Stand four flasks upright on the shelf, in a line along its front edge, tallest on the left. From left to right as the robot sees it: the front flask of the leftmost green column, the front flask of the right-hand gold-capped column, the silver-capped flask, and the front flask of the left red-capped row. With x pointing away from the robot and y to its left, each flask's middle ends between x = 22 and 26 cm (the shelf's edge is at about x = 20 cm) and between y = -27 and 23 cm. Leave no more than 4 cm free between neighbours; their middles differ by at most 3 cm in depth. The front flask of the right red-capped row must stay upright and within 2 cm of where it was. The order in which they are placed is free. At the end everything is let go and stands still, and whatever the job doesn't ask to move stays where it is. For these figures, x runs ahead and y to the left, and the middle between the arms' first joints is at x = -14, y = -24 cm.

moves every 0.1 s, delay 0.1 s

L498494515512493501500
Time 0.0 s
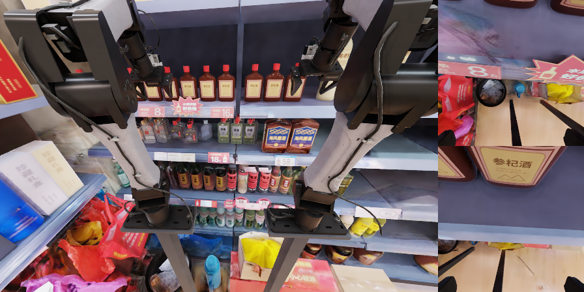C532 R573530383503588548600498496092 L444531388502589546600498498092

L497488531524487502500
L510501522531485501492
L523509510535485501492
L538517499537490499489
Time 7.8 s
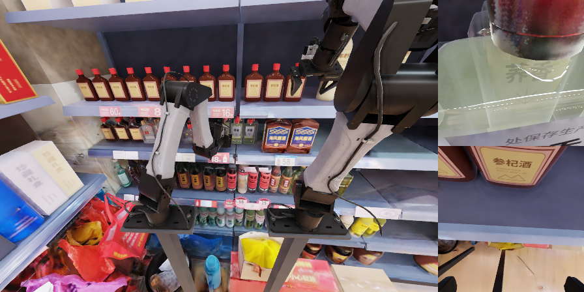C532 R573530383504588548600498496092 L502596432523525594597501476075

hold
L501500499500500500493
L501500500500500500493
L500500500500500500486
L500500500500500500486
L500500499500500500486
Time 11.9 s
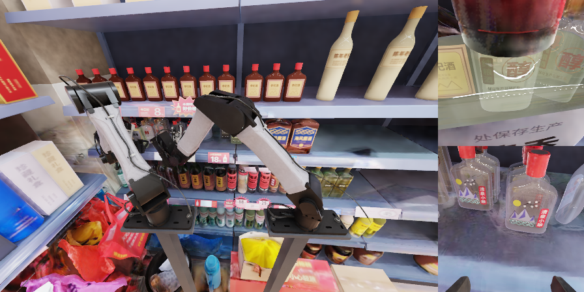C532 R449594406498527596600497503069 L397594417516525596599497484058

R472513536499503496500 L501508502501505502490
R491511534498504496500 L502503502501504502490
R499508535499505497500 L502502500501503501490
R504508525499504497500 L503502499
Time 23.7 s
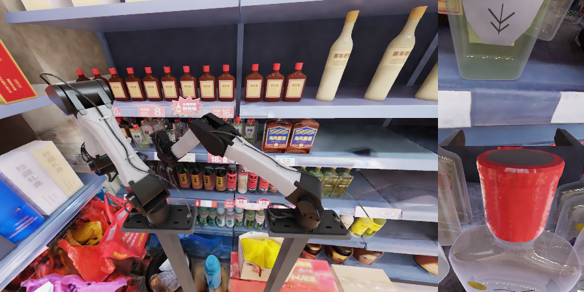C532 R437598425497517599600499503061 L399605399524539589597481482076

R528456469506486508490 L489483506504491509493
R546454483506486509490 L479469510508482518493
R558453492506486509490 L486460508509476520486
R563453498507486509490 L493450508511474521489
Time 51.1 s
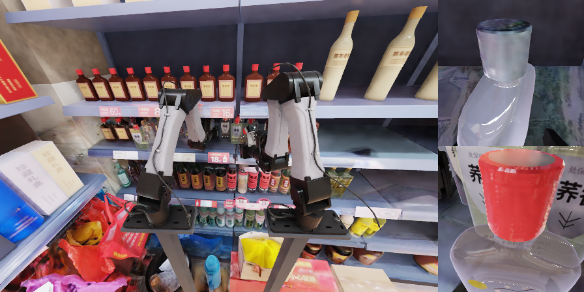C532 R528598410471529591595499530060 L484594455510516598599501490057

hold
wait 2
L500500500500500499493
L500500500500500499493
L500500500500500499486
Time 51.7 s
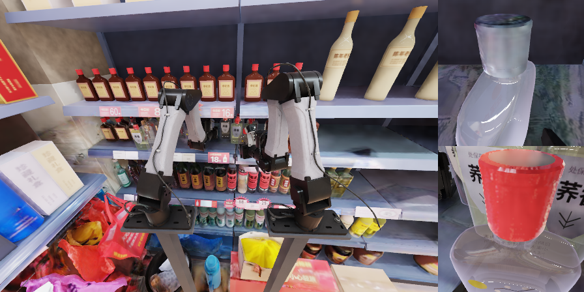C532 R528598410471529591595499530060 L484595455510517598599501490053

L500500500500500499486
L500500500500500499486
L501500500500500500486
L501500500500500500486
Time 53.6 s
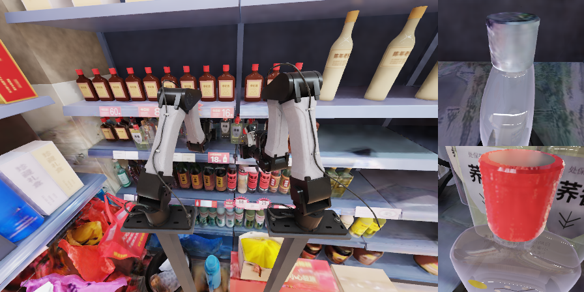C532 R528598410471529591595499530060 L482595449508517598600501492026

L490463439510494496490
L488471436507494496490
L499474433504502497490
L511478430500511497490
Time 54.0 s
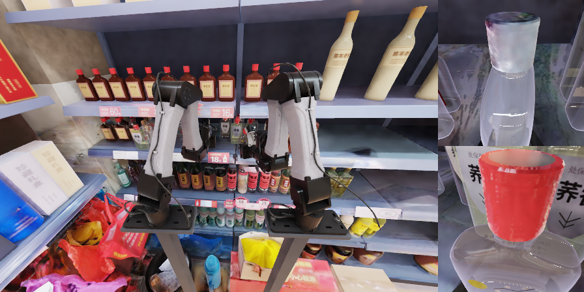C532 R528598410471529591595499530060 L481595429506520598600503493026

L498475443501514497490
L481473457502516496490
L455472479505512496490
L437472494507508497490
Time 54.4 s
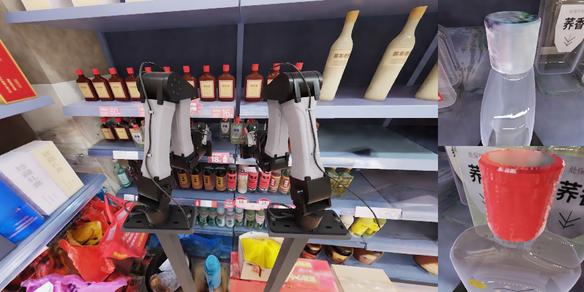C532 R528598410471529591595499530060 L479594411518528594598501481026

L433472501510506498490
L435473501511506499490
L436475501512504500490
L435477505512502502490
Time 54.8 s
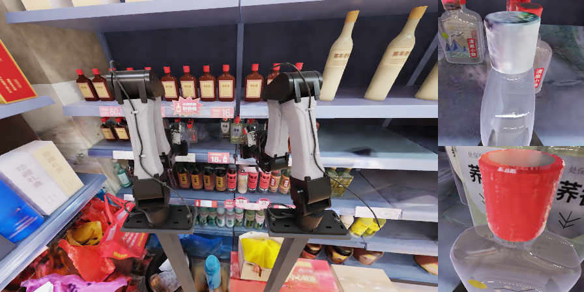C532 R528598410471529591595499530060 L449593410512528595599495489026

L446477511513501504490
L457476513514501507490
L477487509509503507490
L490497506505504506490
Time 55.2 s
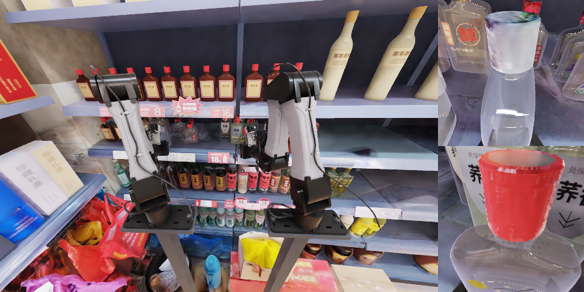C532 R528598410471529591595499530060 L428593412505524597600494496026

L498499504504505506490
L500500503503503505490
L501500500502502504490
L501499498501501503490
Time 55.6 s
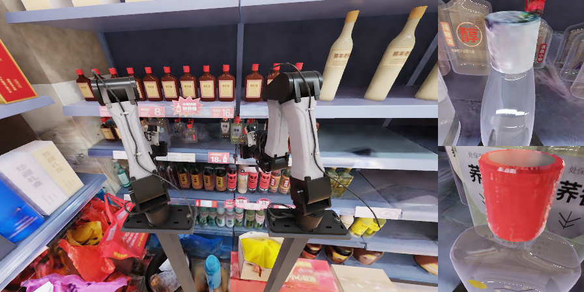C532 R528598411471529591595499530060 L426595414508523597600497493026

L501499497
L501499497
L501499497
L501499497
L501499497
L501499497
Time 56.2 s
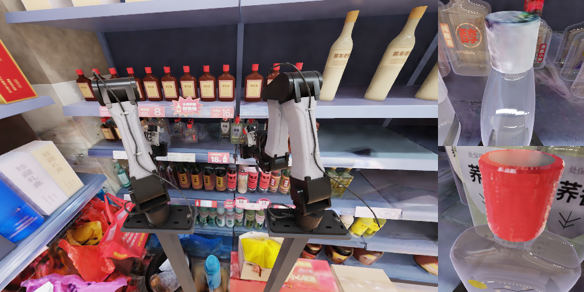C532 R528598411471529591595499530060 L426595414508523597600498492026

L501499497
L501499497
L501499497
L501499497
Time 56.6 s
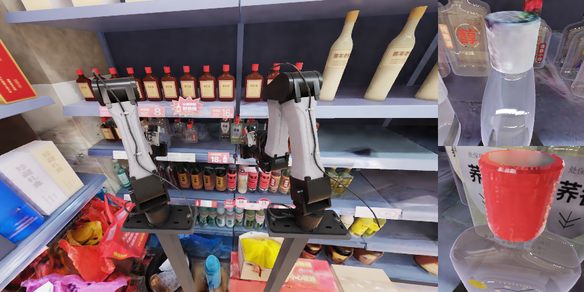C532 R528598411471529591595499530060 L426595414508523597600499492026

L501499497
L496499498
L492498499
R511491502503507501490 L492499499
R523482503505515501490 L495499501
R505487502504516500490 L498499502500500500517
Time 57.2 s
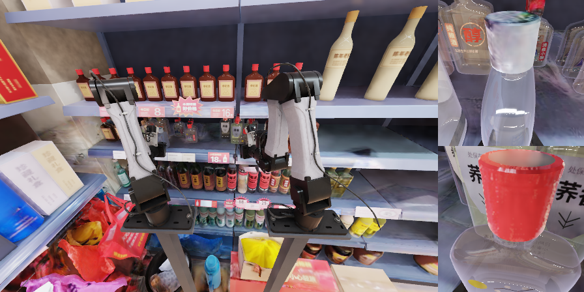C532 R529598411473529592596499529060 L425595413508522597600499492026

R484493501503516499490 L498498503500500500517
R454499501501511498490 L498498503500500500512
R438501505501509498490 L498499503
R438503508500511497490 L503506491495503500500
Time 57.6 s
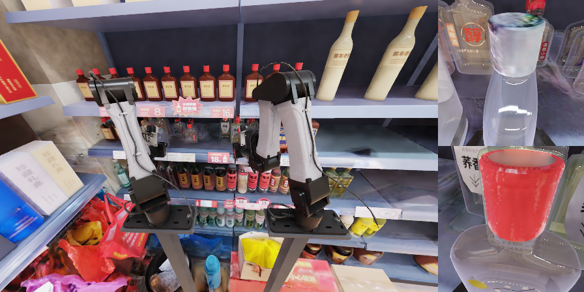C532 R522596410481527594598497521060 L425595413508522597600499492041

R441508508499513496490 L507514479490506499500
R444515506497514495490 L511518463485507497500
R445517505496514494490 L514519454483509495500
R445518505496513493490 L497513458486506496500
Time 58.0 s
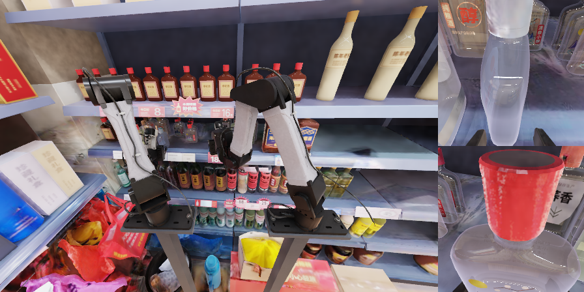C532 R492592412483521596598497518060 L426598406511530595599497489041

R444517504496513492490 L480508465488503496500
R441516504497512493490 L458500476492498498500
R438516504497511493490 L446490487496496500500
R441515503498509495490 L449484497499497503500
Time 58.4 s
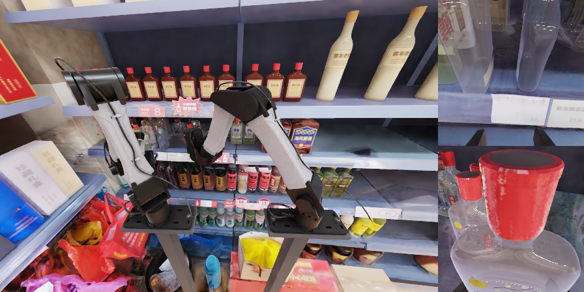C532 R467590414489520597599497512060 L415598394508539592600495494041

R444514502499507496490 L458483500500498503500
R457516500498505497490 L481490501
R466518498498504498490 L493494501
R483526498496504497490 L501496502
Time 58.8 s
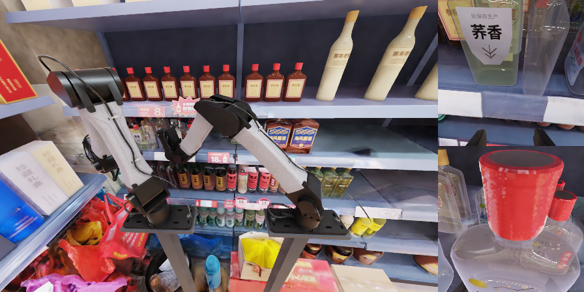C532 R446589415489518598599500511060 L401595393501539592600500499041

R492533498495504497490 L501494503
R500537499495504495490 L499493504
R503537499495504495490 L499493504
R504529498497504495490 L499492504
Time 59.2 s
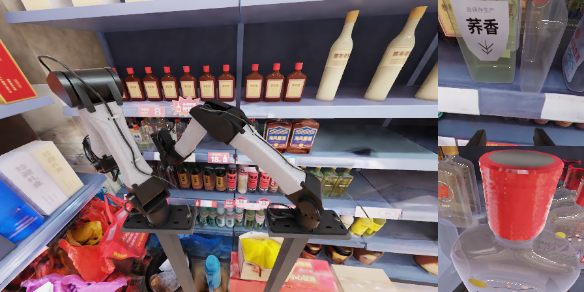C532 R441593415490521597599501510060 L402595393502540592600499498041

R503520499498504496490 L498492504
R503514499499504497490 L499492504
R502511499499503497490 L498492504
R503512499499503497490 L498492504
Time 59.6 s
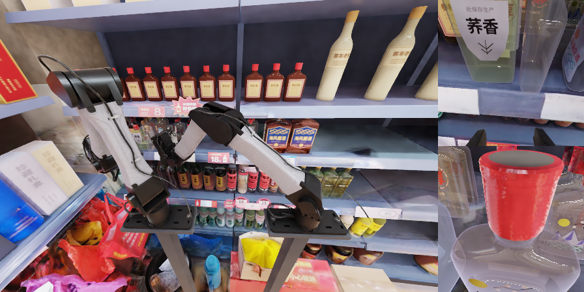C532 R442596415490522597599500510060 L402595393502540592600499498041

R503513499499503497490 L498492504
R503513499499503497490 L498492504
R503513499499503497490 L498492504
R503513499499503496490 L498492504
R503513499499503496490 L499494503
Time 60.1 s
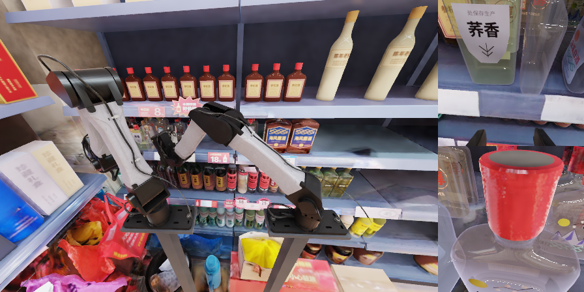C532 R442596415490522597599500510060 L402594393503539592600499497041

R503513499499503496490 L500498501
R503512499499503496490
R503512499499503496490
R503512499499503497490
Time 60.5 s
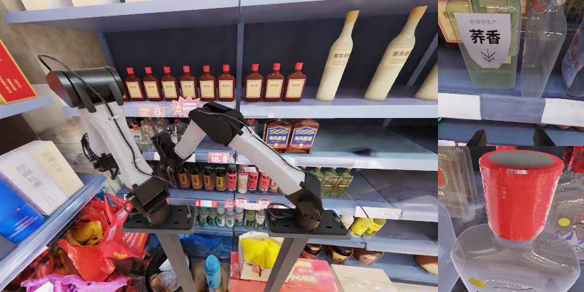C532 R442597415491523597600500510060 L401593394503539592600499497041

R503511499500503497490
R503510499500503498490
R502510499500503498490
R502509499500502498490
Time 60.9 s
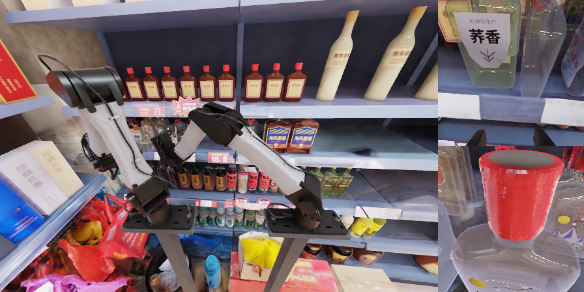C532 R442597415491523597600499509060 L401594394504539592600498497041

R502508499500502498490
R502508498500502498490
R502508498500502498490
R502508498500502498490
R502508498500502498490
R502508498500502498490
R502508499
R501506499
R500503500
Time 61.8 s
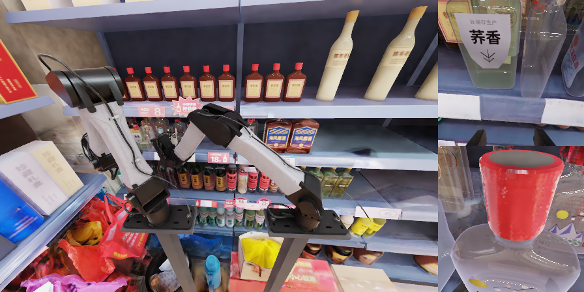C532 R442599415493523597600498508060 L401593394504539592600499497041

R500503500
R500503500
R500503500
R500503499
R500503499
R500503499
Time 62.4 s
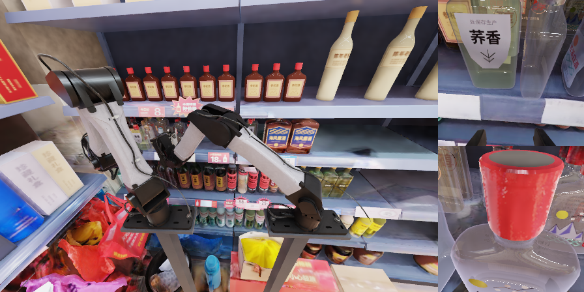C532 R442599415493523597600498507060 L401593394504539592600499497041

R500503499
R500503499
R500503499
R500503500499500499520
R500503500499500499520
R501503500499500499514
R502507499
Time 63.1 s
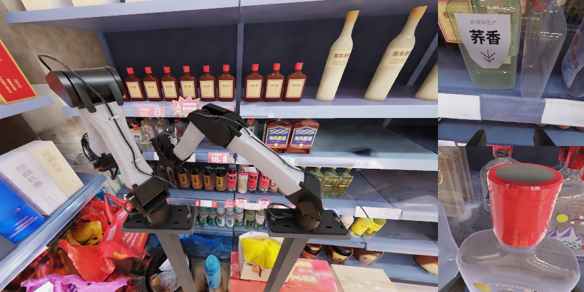C532 R442598415494522597600499507079 L401593394504539592600499497041

R502508498
R502508498
R505508490498501499500
R508507481498503499500
R507506470497502499500
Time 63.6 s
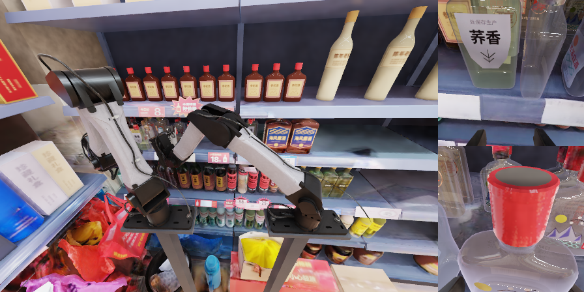C532 R442597414494521598600500506079 L401593394504539592600499497041

R506504462497500499500
R504493461496495500500
R503485462496491502500
R523478472495492500500
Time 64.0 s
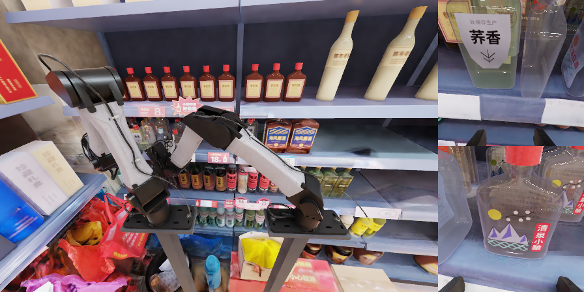C532 R443602402493524597600498508079 L401593394504539592600499497041

R538472482494493500500
R541469491495495502500
R535468496496497504500
R521476502498498505500
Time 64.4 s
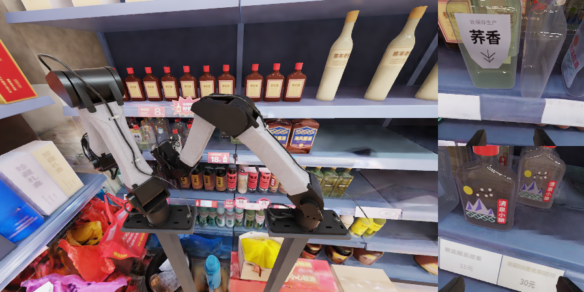C532 R454598394490530595599493513079 L401593394504539592600499497041

R511485503498498505500
R504491502498497504500
R503491501499497504500
R504491501499498503500
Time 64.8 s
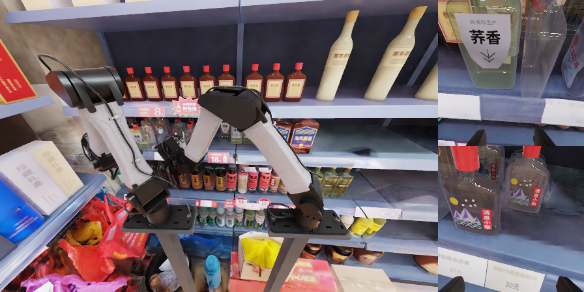C532 R457595395490530595599494513079 L401593394504539592600499497041

R503490502499498504500
R503489502499498504500
R503489502499498504500
R503489502499498504500
R503489502499498503500
R503489502499498503500
R503489502500499503500
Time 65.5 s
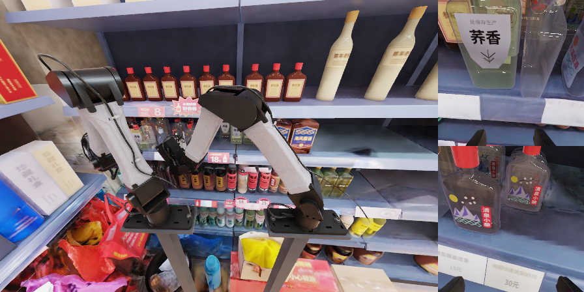C532 R457596394489531594599494514079 L401593394504539592600499497041

R503490502500499503500
R503491502500499503500
R502490502500499503500
R502490502500499503500
R502490502500499503500
R502490502500499503500
R502490502500499503500
R502490502500499503500
R501491502500499503500
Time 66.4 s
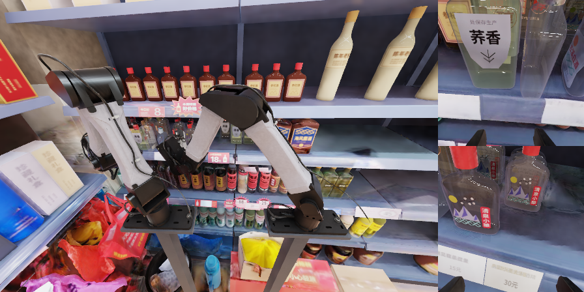C532 R457595394488531594599495514079 L401593394504539592600499497041

R500493502
R500497501
hold
hold
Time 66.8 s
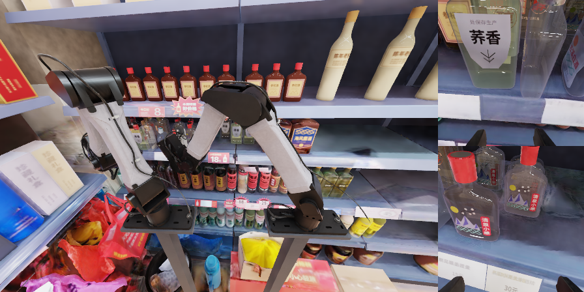C532 R457593395487531594599497514079 L401593394504539592600499497041

hold
hold
hold
hold
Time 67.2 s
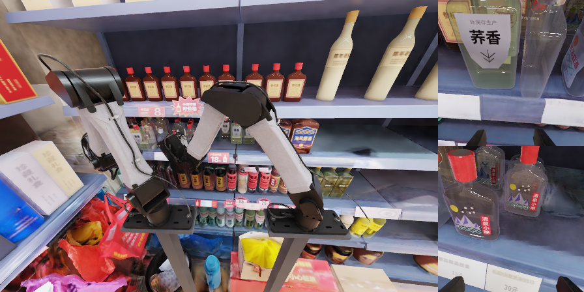C532 R457593395487531594599497515079 L401593394504539592600499497041

done
